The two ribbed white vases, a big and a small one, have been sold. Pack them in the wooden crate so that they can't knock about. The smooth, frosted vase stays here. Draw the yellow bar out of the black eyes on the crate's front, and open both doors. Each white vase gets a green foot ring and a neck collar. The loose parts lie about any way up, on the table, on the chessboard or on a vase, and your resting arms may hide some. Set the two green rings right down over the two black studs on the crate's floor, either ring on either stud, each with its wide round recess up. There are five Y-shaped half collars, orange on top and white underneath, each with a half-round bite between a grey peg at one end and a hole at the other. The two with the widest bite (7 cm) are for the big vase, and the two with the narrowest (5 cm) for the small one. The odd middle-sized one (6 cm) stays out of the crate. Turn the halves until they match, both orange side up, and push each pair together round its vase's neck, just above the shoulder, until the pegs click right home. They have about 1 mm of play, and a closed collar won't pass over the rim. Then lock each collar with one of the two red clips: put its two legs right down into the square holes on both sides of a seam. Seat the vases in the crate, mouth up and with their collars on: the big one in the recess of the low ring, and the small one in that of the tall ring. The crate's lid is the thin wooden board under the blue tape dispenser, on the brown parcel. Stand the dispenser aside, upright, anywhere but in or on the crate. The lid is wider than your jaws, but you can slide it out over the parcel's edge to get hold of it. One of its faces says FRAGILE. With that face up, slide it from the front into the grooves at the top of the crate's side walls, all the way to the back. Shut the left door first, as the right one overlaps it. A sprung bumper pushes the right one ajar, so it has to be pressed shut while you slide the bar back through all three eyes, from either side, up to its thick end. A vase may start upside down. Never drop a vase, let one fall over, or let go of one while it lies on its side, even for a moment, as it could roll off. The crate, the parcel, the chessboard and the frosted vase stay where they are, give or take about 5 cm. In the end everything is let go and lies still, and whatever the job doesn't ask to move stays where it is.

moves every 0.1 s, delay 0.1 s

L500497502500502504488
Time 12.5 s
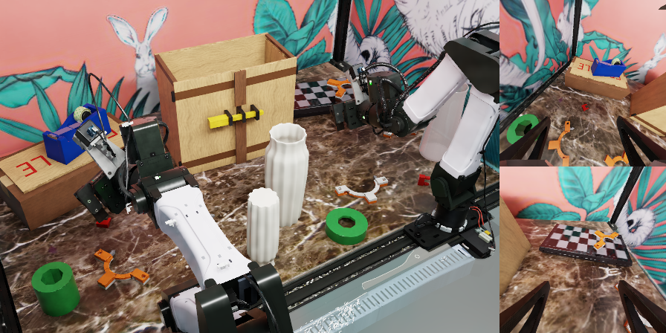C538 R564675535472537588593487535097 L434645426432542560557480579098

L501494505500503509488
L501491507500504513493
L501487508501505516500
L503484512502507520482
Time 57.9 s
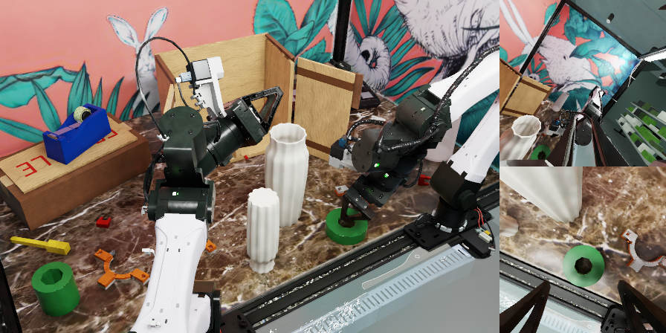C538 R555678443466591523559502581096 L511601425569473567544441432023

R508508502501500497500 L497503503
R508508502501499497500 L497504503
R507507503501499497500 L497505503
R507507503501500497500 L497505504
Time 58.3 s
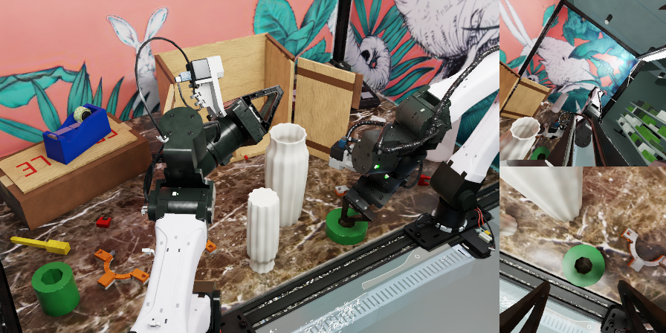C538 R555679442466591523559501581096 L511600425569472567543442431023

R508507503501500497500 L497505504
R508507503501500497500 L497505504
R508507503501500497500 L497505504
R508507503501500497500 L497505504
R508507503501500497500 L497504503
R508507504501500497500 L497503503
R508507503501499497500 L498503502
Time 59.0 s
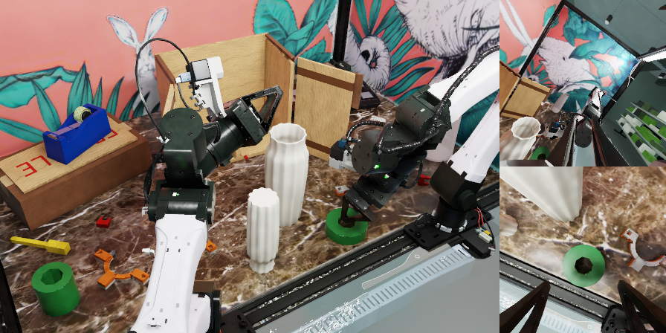C538 R555679442466591523559501581096 L510601425569472567544442431023

R507506503501499497500 L498503502
R506505503 L498503502
R506505503 L498503502
R505504503 L498503502
R506505502 L498503502
R505504502 L498503502
R505504502 L498504502
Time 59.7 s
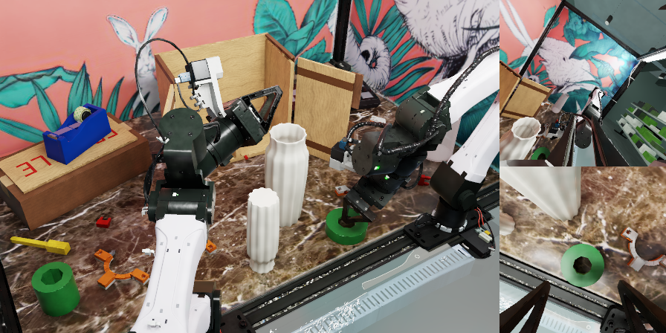C538 R555679443466591524559501581096 L510601425568472567544442431023

R505504502 L499503502
R505504503 L499503502
R505504502 L499502502
R505504502 L499502502
R505504502 L499502502
R505504502 L499502502
R505504502 L499502501
R505503502 L500502501
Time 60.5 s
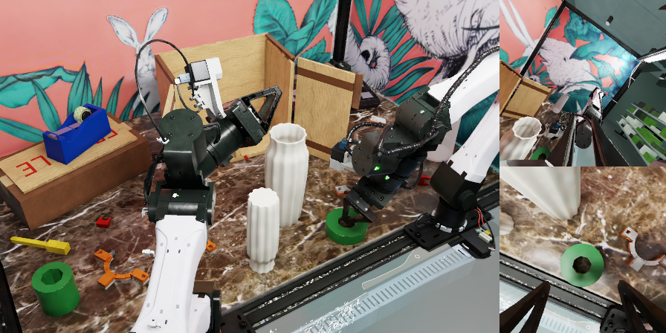C538 R556680443467591524559500581096 L510601425568472568544442432023

R503502502 L500502501
R502501501 L500502501
L499502501
L499502501
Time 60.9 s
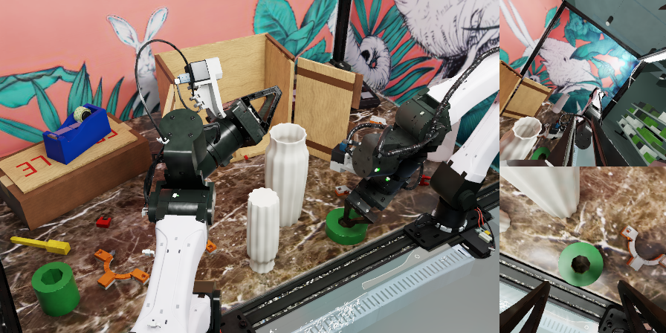C538 R556681443468592524558499581096 L510601426568472568544442432023

L499502501
L500502501
L500502501
R495505501499500502500 L500502501
R489511500499500503500 L500502501
R488517501 L500502501
R487520501500499502500 L500502501
R487519501
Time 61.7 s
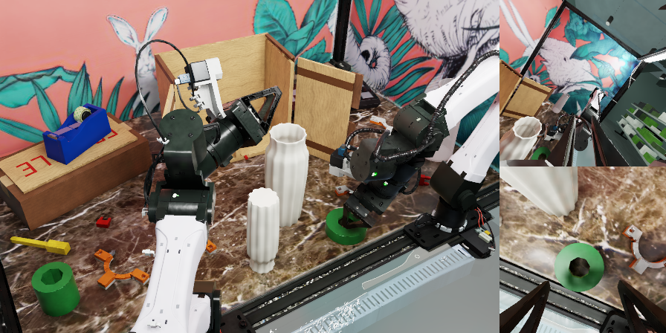C538 R556685444468592524558499581096 L510601426568472568544442432023

R487516501
R487513501
R489512502500500502500
R491509501
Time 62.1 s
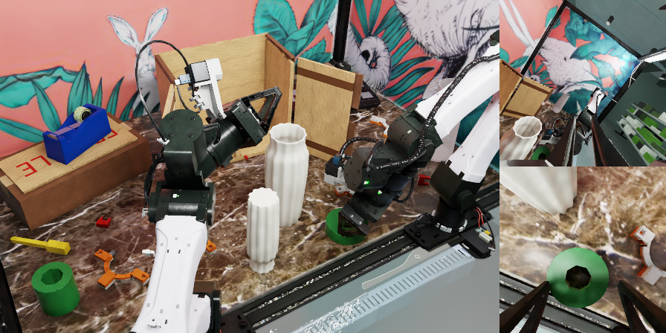C538 R554690445469592524557498582096 L510602426568472568544441432023

R492507501
R493505501
R493505501
R494506501
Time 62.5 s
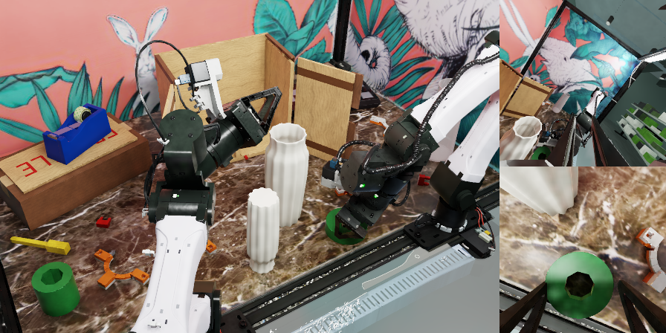C538 R553693445468592524557498582096 L510602426568472568544441432023

R495506502
R495507502
R496505500
R496503497499501501500
